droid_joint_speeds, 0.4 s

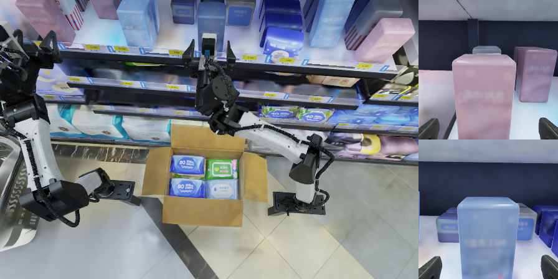R joints 67 114 114 26 65 -25, 339 1 497, 98 0 19, -1 -100 2, 93. L joints 29 61 68 4 28 -6, 340 499 492, 99 1 17, 0 -100 1, 93. Camera -149 -21 966, 39 1 -92, 7 -100 2

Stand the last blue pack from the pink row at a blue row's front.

[0.00, 0.00, 0.00, 0.00, 0.00, 0.00, 0.00, 0.00, 0.00, 0.00, 0.00, -0.01, 0.00, 0.01]
